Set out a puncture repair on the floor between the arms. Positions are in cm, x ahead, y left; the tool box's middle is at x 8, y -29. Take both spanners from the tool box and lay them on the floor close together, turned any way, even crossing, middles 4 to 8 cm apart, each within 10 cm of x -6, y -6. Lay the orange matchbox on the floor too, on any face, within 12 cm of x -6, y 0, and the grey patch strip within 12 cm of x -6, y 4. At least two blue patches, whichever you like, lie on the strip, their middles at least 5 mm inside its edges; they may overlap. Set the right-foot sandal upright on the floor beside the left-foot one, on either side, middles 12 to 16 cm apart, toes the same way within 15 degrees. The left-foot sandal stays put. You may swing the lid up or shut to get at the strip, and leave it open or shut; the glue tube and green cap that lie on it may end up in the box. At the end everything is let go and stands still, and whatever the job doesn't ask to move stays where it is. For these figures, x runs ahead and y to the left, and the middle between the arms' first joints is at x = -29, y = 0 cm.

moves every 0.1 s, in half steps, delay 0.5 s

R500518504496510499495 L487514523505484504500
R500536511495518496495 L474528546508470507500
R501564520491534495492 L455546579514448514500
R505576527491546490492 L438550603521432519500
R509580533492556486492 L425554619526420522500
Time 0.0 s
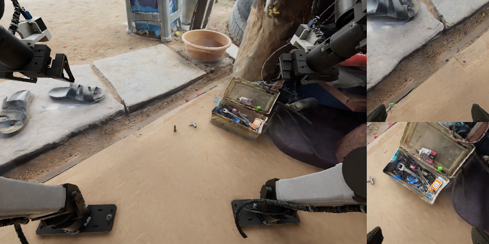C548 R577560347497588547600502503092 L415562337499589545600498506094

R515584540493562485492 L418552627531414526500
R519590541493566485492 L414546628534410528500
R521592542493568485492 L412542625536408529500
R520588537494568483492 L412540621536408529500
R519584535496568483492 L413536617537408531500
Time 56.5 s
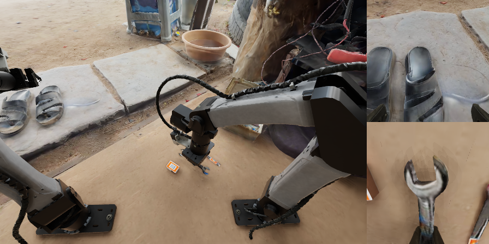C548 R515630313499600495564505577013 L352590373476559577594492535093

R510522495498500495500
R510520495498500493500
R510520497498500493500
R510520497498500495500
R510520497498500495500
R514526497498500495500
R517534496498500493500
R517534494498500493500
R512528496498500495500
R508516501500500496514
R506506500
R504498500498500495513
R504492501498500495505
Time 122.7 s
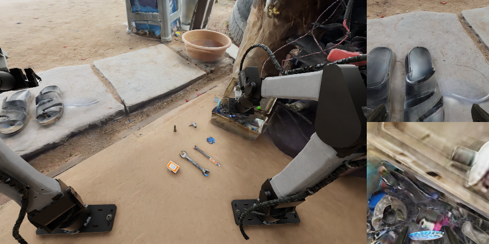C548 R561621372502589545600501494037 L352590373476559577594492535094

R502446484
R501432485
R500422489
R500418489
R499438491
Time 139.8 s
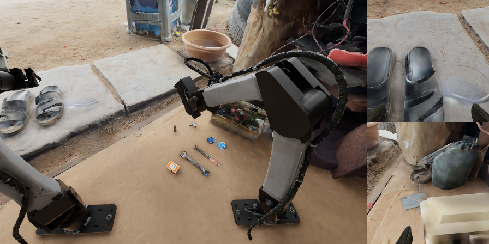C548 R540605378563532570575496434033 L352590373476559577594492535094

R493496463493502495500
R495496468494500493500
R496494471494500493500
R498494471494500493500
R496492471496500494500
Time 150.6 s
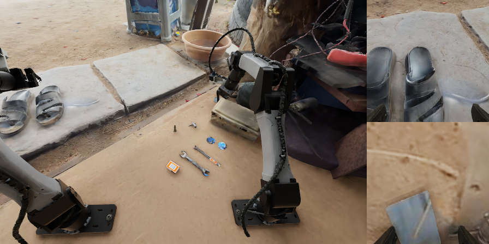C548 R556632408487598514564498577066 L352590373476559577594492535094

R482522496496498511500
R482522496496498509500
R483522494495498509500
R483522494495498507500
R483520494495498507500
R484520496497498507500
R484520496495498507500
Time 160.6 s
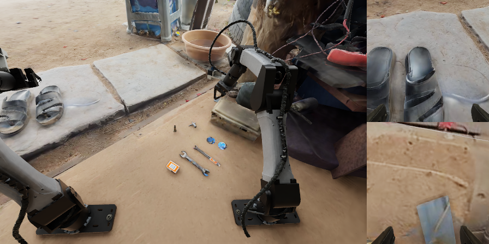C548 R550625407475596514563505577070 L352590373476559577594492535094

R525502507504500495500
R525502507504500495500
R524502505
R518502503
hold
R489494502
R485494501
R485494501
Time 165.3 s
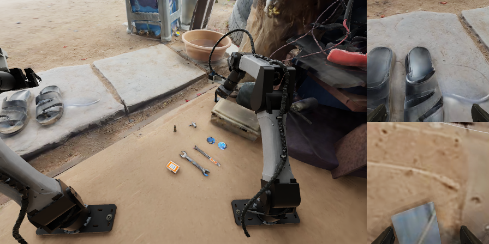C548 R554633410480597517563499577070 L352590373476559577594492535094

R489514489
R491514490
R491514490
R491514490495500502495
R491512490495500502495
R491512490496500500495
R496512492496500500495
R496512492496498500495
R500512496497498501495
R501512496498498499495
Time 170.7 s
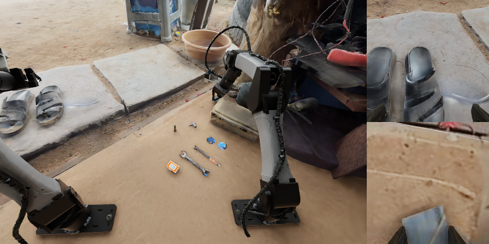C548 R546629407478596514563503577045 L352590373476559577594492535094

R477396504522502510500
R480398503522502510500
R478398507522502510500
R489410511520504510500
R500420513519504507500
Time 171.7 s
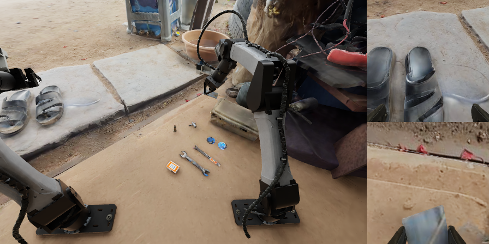C548 R533617403472595517563505577045 L352590373476559577594492535094

R513426518519502505500
R513426518519502505500
R509430516519502505500
R507438515518500504500
R507444515516500504500
R509446516516502504500
R509448516516502504500
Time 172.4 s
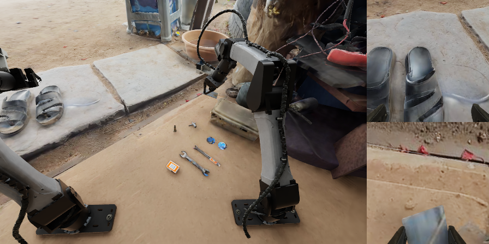C548 R533615403472594518563504577045 L352590373476559577594492535094

R509448516516502504500
R509448516516502504500
R509448516516502504500
R509448516516502504500
R507452515515500506500
R506466513511500504500
R507484509506500502500
R504500506
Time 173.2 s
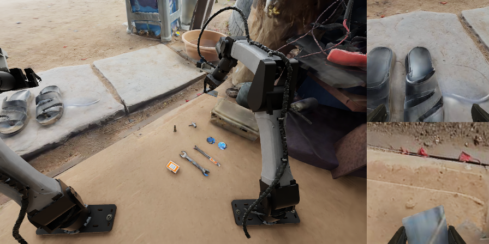C548 R533614403472594519563504577045 L352590373476559577594492535094

R502502505
R502502505
R502502505
R502502505
R502502505
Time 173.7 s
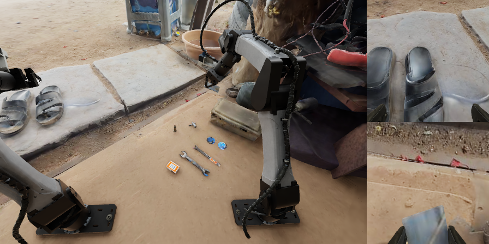C548 R534607404470592524564501577045 L352590373476559577594492535094

R502502505
R502502505
R502504505
R503506503
R504508501
R502508501
R502508501
R499508502
R484512479497508497500
R467516458495516496500
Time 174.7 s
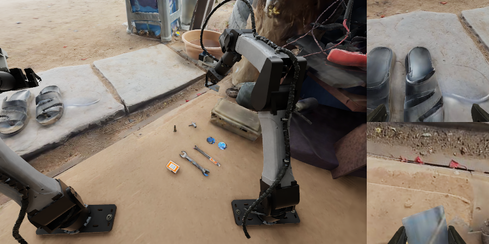C548 R534606405470592525564500577045 L352590373476559577594492535094

R447520425490530492500
R424508412493540489500
R415502408498544489500
R420506410500548489500
R431514412502540490500
R436520414503530493500
R437520412505522493500
R433518411506516496500
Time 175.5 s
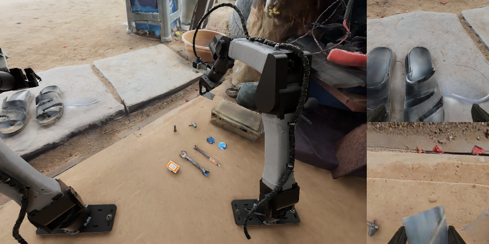C548 R522609388476595521573504568045 L352590373476559577594492535094

R429516409508514496500
R429516409508512496500
R429520411508512496500
R432526413508514496500
R445536426508514496500
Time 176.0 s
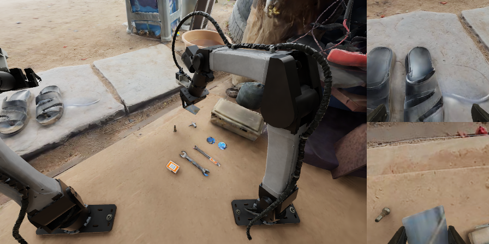C548 R505612367481596520580503560045 L352590373476559577594492535094

R457544437508514496500
R469554456508514496500
R474566467508512496500
R481572478508512496500
R486580482507510494500
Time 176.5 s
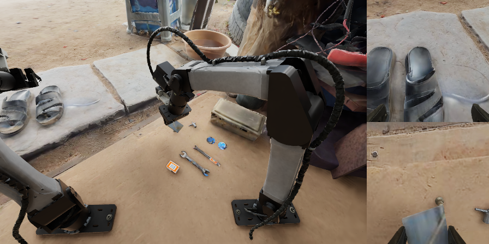C548 R487616344482596520580503560045 L352590373476559577594492535094

R493580491507508492500
R500576500507506492500
R506556507507506494500
R510540508507504494500
R511530506505504491500
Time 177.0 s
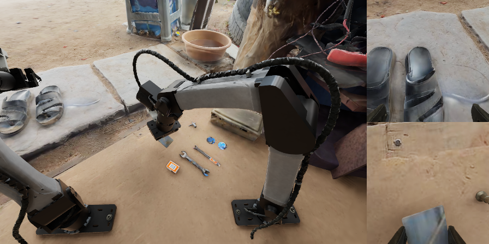C548 R481623336481596522582504557045 L352590373476559577594492535094

R513530505505504491500
R516530504504504491500
R516530504504504489500
R516530502504504489500
R516530502504504489500
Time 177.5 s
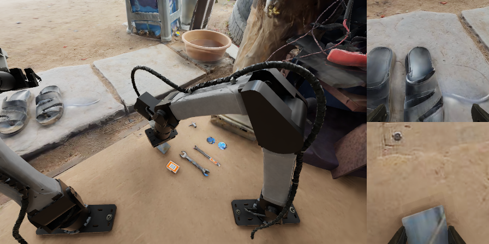C548 R479629336480595523582504557045 L352590373476559577594492535094

R516530502504504489500
R516530502504504489500
R516530502504502489500
R515528499504502491500
R511520498503502493500
R506512500
R504510500
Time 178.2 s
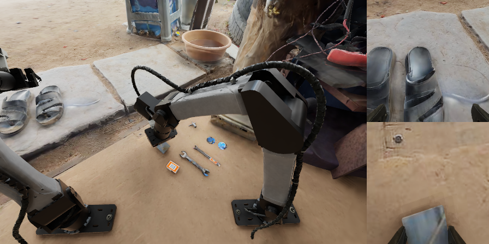C548 R479630336481595524583503556045 L352590373476559577594492535094

R504510500
R504510500
R504510500
R504510500
R504510500
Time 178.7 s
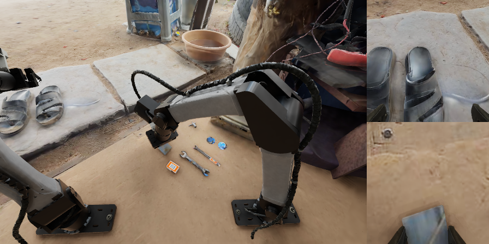C548 R481632336483595525583500555045 L352590373476559577594492535094

R504510500
R505508498
R503506497
R503506497
R503506497
R503506499
R503506497
R503506497
R503506497
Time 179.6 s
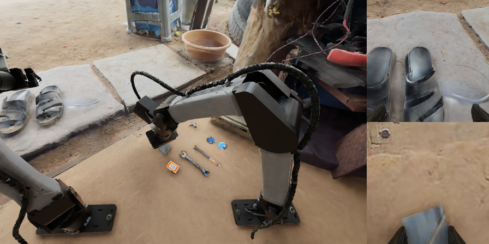C548 R481632336484595526584499555045 L352590373476559577594492535094

R503506497
R503506497
R503506497
R503506499
R503506499
R503506497
R503498497498498499516
R503490497498498499516
R503464499498498499509
R501442498
R509420499
R514402503499498502500
R550408510494492500500
R582422516489486496500
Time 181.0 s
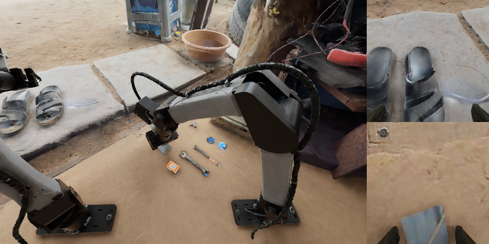C548 R481632336485596526584498555060 L352590373476559577594492535094

R616444522484482492500
R633464516481478489500
R637476505477474487500
R632476501477470487500
R626474500476470489500
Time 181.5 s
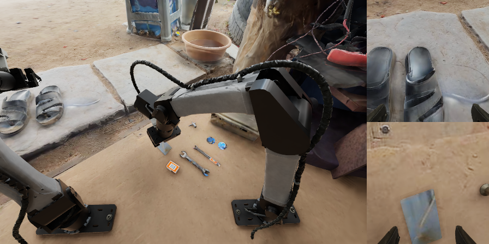C548 R487623337488597523583497556060 L352590373476559577594492535094

R622476499476468489500
R607484495479472492500
R590492493484476498500
R566500489489480502500
R548502490493484506500
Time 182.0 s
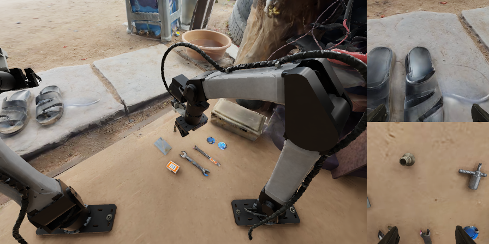C548 R515621344497599512579495562060 L352590373476559577594492535094

R524494494497488507500
R505484498501490509500
R493476502503492510500
R492476499503494510500
R493476497503496510500
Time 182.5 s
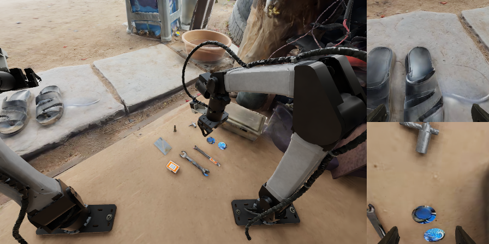C548 R534624345503600501573497569060 L352590373476559577594492535094

R493476497503498510500
R493476497501498509500
R493476497501498509500
R493476495501498509500
R493476495501498509500
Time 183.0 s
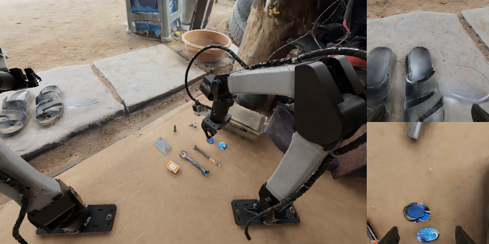C548 R535625345503600502571497571060 L352590373476559577594492535094

R493476497501498509500
R493476497501498509500
R493476497501498509500
R492488493501498509500
R491500490501498509500
R489510489501498509500
R488516491500498506500
R488508498502498507500
R488500498502498507500
R490496498
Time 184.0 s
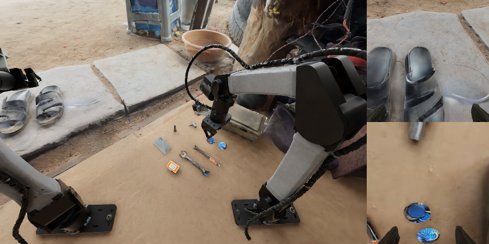C548 R535626344502600502571497571060 L352590373476559577594492535094

R493494497
R493494497
R493494495
R493494495
R494494493
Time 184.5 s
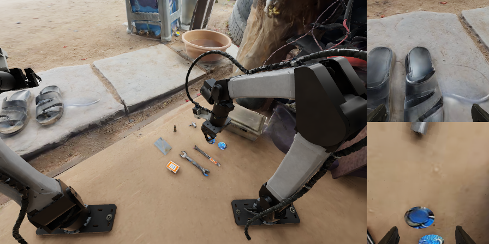C548 R535628344501600503570498571060 L352590373476559577594492535094

R494494493
R495494496
R495492496
R495492496
R495492496
R494492498
R494492498
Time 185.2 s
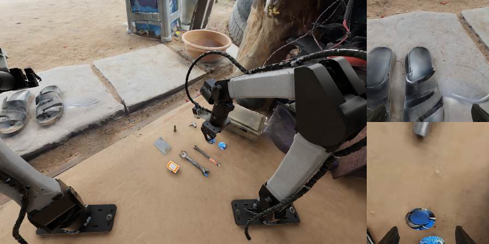C548 R534629344500600502570498571060 L352590373476559577594492535094

R494492498
R494492498
R493504495
R494516493
R496524494
R496526499
R495526502
R496530505
R497526501
R498520499
R498514499
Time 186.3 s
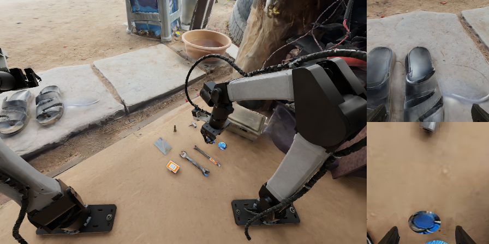C548 R534631342499600502570499571060 L352590373476559577594492535094

R498516499
R498516499
R498514499
R498514499496500499495
R498516499496500499495
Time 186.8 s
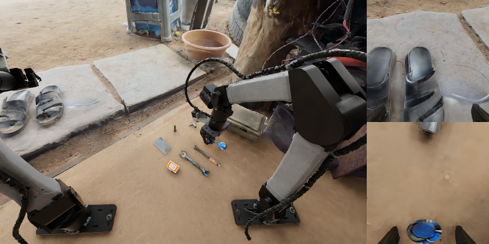C548 R534633343498600503570499571060 L352590373476559577594492535094

R500514500496500499495
R502514501499502497495
R502514501499502497495
R504514501499502497495
R504514501499502497495
R504514501500502496495
R506514502500502496495
R506514502498502495495
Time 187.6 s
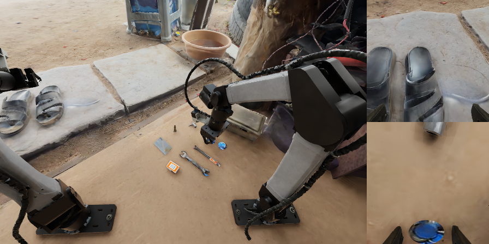C548 R533633342497600503570500572051 L352590373476559577594492535094

R506514502498502495495
R506514500498502495495
R506514500498502495495
R506514500498502495495
R506514500498502495495
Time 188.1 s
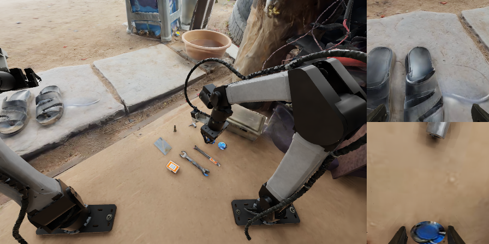C548 R533633342497600503570500572042 L352590373476559577594492535094

R506514500498502495495
R506514500497502497495
R506514500497502497495
R506494500497500497509
R506474502
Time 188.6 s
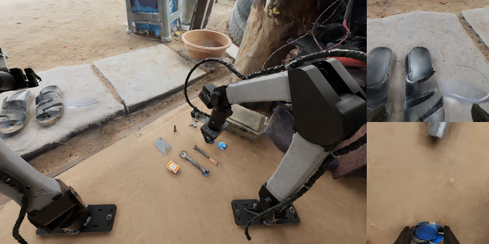C548 R533633342497600503570500572036 L352590373476559577594492535094

R504454501
R499436504
R488414498
R481398489
R478400485
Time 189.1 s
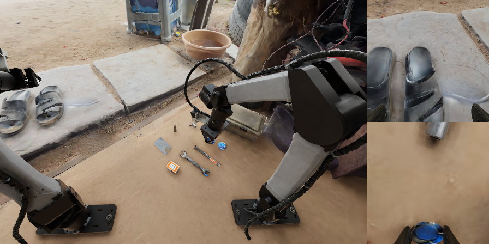C548 R533632342497600502570501572035 L352590373476559577594492535094

R485412484
R500456483
R508488486
R508496490
R507496494
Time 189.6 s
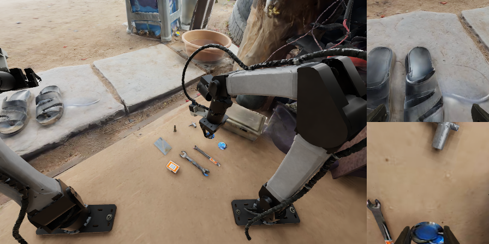C548 R528619343497600503569500573036 L352590373476559577594492535094

R505492498
R504490500
R504490500
R504490500
R504490500
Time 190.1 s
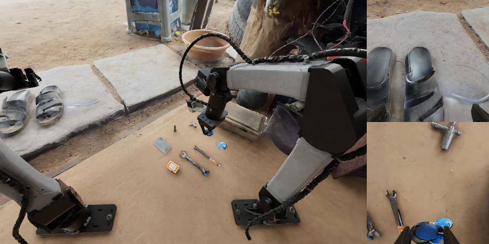C548 R528618341498600501570501572036 L352590373476559577594492535094

R504490500
R504490500
R503490499
R503492499
R503496497
R503498497
R501498496
R501498496
R501500496
R501498496
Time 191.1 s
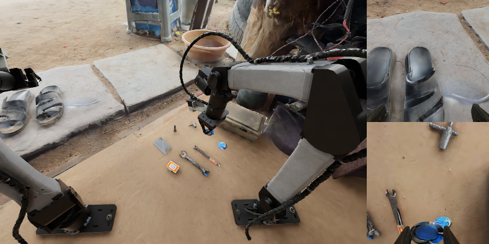C548 R528617341498600502570500572036 L352590373476559577594492535094

R501498496
R501498496
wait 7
R473504498
R446506497
R407512497
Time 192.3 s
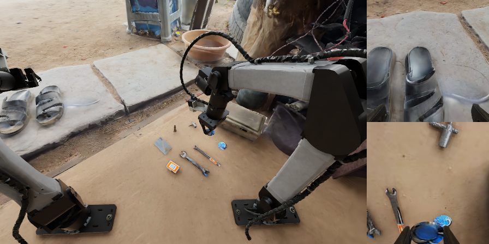C548 R528616341498600502570500572036 L352590373476559577594492535094

R379516504
R368520506500506500500
R366522505500508500500
R371522503500510500500
R373526503501510498500
R392534502499510497500
R408544502499510497500
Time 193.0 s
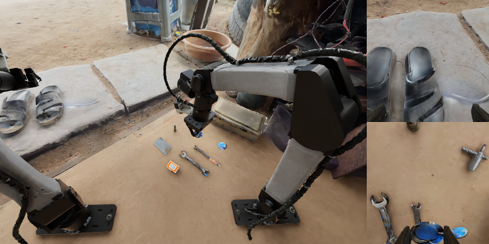C548 R508618338498600502567500575036 L352590373476559577594492535094

R441554503498510495500
R459562506498508495500
R476560508499506497500
R481556510
R484540513
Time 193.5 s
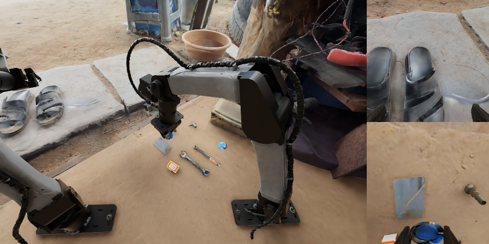C548 R484623337497600502568500573036 L352590373476559577594492535094

R489534511
R495532507
R499532504
R499530504
R499530504
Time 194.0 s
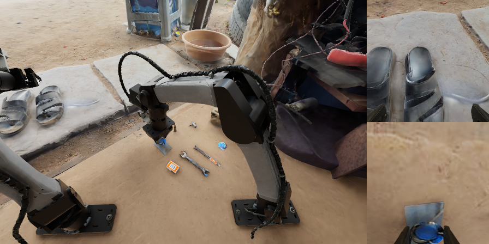C548 R480629337499600501570500571036 L352590373476559577594492535094

R499530504
R499530504
R499530504
R499530504
R499524504
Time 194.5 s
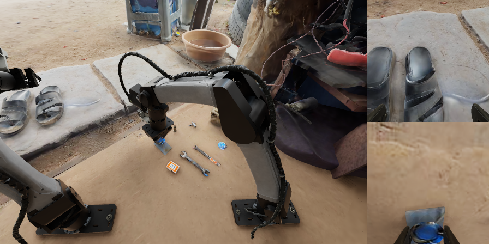C548 R480629337498600502570500571036 L352590373476559577594492535094

R499514502
R499502504
R499502504
hold
hold
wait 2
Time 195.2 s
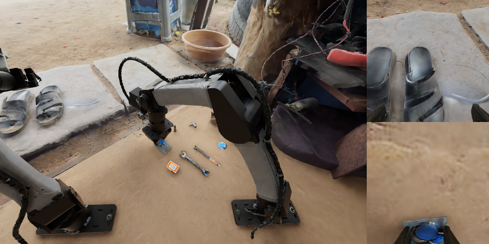C548 R480632338499600501570500571036 L352590373476559577594492535094

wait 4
R499494502502500501517
R499486502502500501517
R498464499499500502510
R490442492
R499422491
R513412488
R560428482
R596432483
R625440485
